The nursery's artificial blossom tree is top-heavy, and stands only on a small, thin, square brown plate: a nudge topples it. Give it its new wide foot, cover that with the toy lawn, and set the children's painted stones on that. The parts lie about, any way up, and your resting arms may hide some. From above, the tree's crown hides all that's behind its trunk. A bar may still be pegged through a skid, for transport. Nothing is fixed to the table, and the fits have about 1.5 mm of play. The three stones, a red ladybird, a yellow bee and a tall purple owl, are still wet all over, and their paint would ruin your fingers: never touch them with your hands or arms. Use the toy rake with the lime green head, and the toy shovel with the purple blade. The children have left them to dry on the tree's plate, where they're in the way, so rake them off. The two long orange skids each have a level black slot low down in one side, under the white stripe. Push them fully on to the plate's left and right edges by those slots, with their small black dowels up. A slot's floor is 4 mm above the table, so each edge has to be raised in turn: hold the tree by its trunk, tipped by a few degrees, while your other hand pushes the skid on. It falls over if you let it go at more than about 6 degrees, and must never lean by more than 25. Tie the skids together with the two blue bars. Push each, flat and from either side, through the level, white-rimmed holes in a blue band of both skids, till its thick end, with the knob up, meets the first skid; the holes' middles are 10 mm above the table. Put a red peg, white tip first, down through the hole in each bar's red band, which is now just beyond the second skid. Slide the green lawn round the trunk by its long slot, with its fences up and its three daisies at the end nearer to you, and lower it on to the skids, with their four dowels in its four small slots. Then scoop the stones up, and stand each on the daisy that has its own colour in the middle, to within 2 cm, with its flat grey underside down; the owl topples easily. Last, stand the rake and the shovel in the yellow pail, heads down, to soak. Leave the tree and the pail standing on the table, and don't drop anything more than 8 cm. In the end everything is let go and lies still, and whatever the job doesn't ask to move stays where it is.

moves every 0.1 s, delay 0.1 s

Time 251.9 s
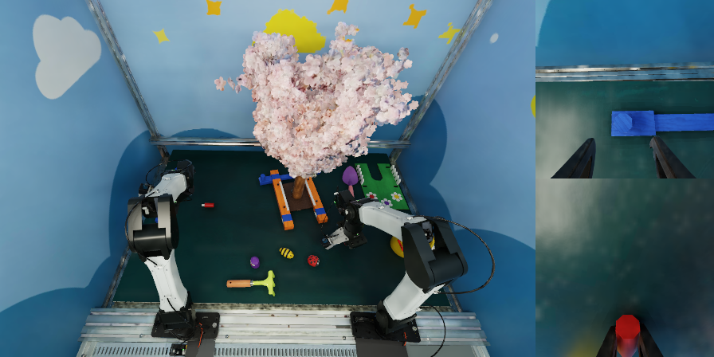C550 R579712350516599504471500596017 L397694375429571501500499600047

R499458499500501501490
R499450498502502502490
R498457491504506507490
R497467484505510512490
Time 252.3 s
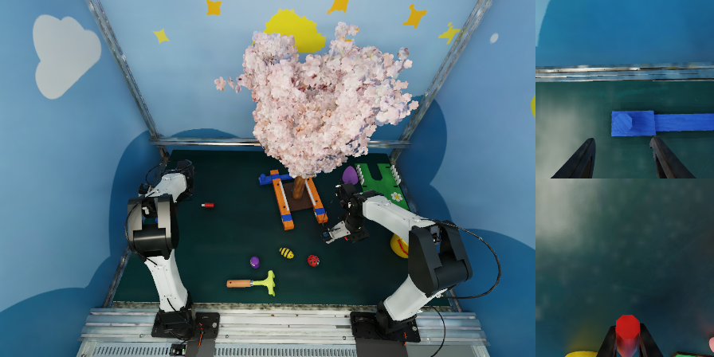C550 R578702352513599506472498596017 L397694375429571501500499600047

R495476481505514516490
R492480481506516518490
R489482482506517520490
R488482485508517521490
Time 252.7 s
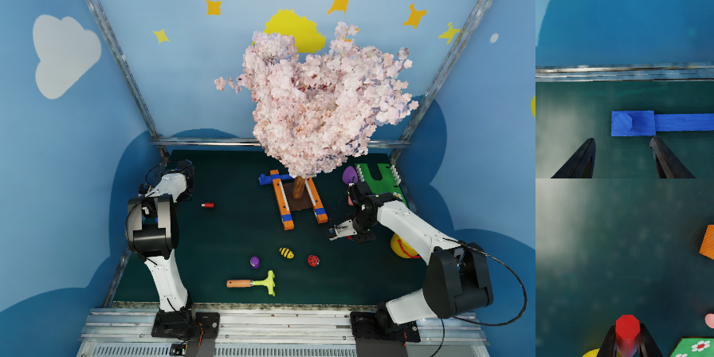C550 R577695347500599512484488598017 L397694375429571501500499600047

R489481491509518522490
R490480495510518523490
R494478506510518523490
R499478513511517523490
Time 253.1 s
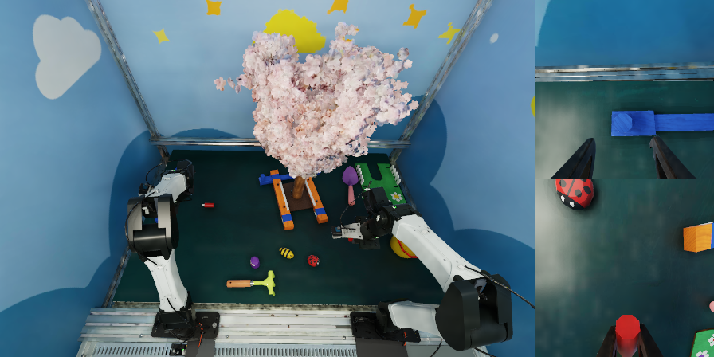C550 R576690343483596521504480598017 L397694375429571501500499600047

R506480526509513519490
R511484534508509514490
R514485541507506511490
R509484535507502507490
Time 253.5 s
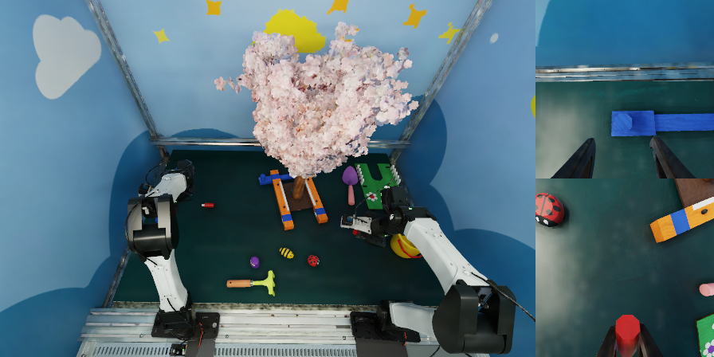C550 R580687348471591529524477594017 L397694375429571501500499600047

R510484536507500505490
R512485537506498503490
R518487543505498502490
R515489533505498501490
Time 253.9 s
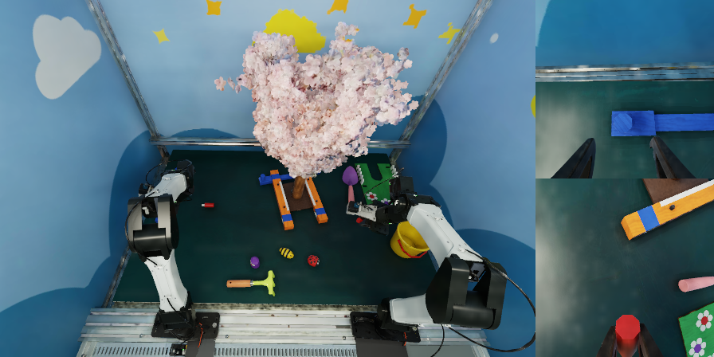C550 R586685359468589532527476593017 L397694375429571501500499600047

R514489531505498500490
R515489532504498500490
R519489540504498500490
R515491531503499501490
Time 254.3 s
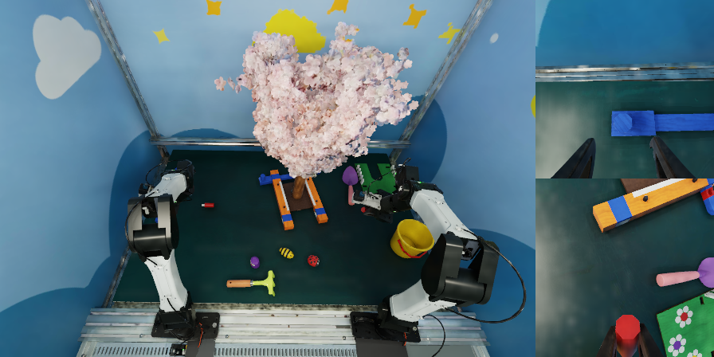C550 R592684370468588534527474593017 L397694375429571501500499600047

R514492528
R515490529
R519490537
R515492528
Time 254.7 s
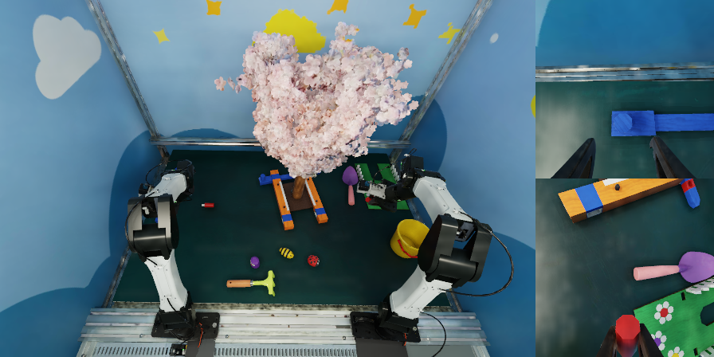C550 R599684381468588535527473592017 L397694375429571501500499600047

R512493527
R511493529
R514492537501499503490
R511494527500499503490
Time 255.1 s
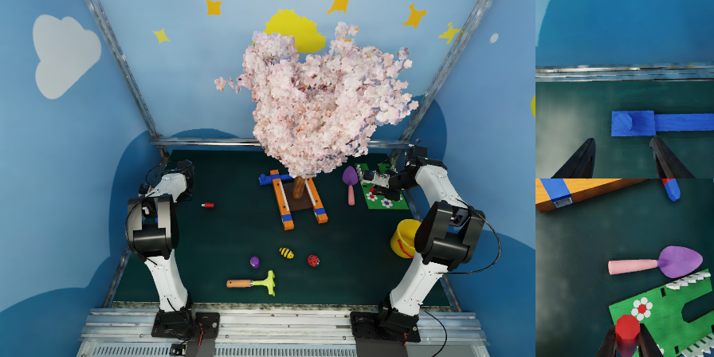C550 R604683392468588536527472592017 L397694375429571501500499600047

R502496526500500507490
R492496530500500510490
R487496539501500514490
R488497529500500511490
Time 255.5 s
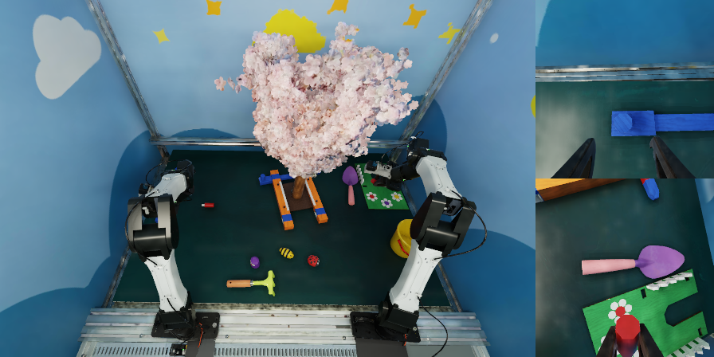C550 R608683403463585537528472592017 L397694375429571501500499600047

R478499522500501515490
R467498520500502518490
R462496524501502519490
R456497527502502521490
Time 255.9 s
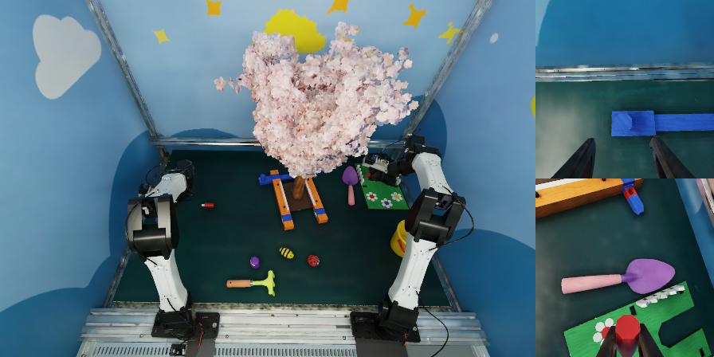C550 R604684410454580538532475591017 L397694375429571501500499600047

R452496527503502522490
R456495525504503521490
R454497524503503522490
R453499525503503523490
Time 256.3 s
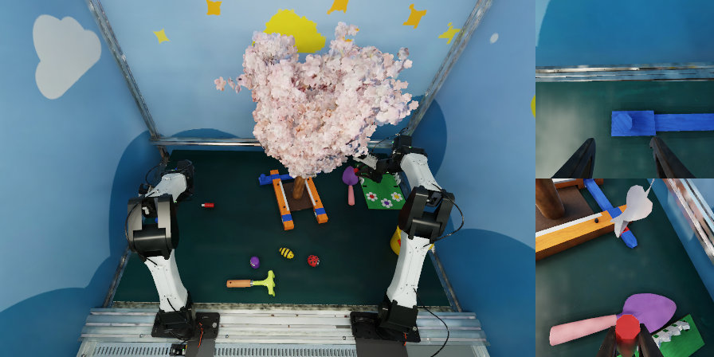C550 R592685417441570541538480590017 L397694375429571501500499600047

R456498524503503521490
R454498525504502522490
R454497526504502523490
R457496525504502521490
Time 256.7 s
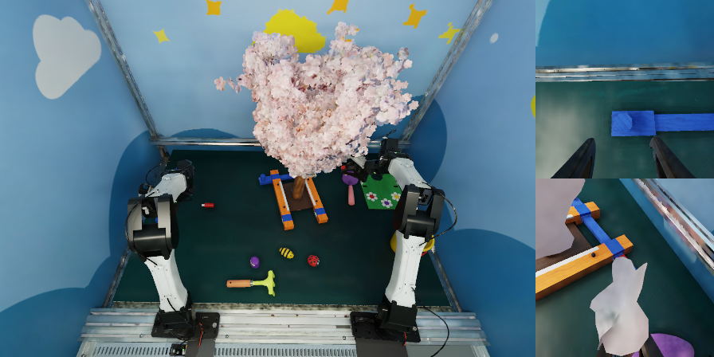C550 R580687422430557544544486589017 L397694375429571501500499600047

R456496526504502522490
R454494527505502522490
R457493525505502521490
R456493525506501522490
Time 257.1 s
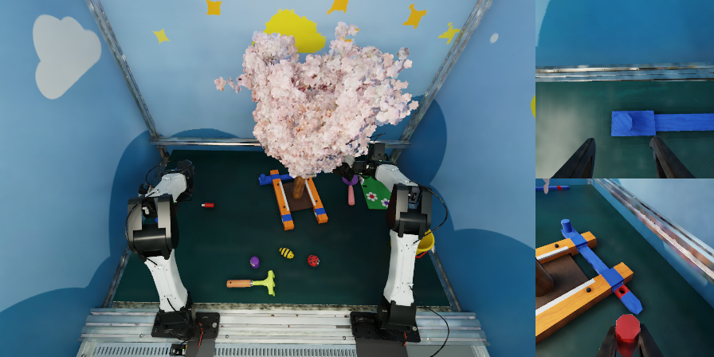C550 R568690429422542547548493587017 L397694375429571501500499600047

R458491524506502522490
R465489521506501519490
R474495515505501513490
R482499511505501508490
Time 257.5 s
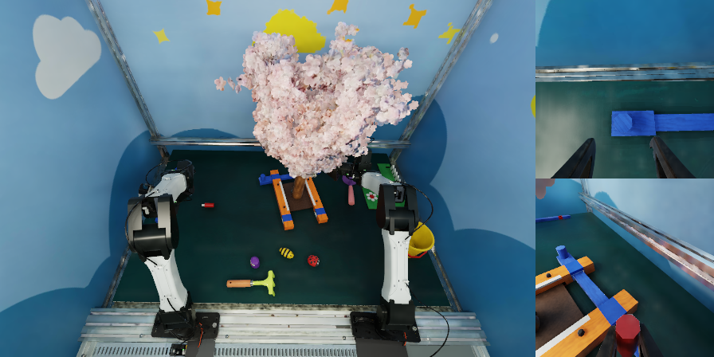C550 R557693435417527549551501586017 L397694375429571501500499600047

R488500508505501505490
R489504507504500503490
R489506506503500503490
R489506505503500502490
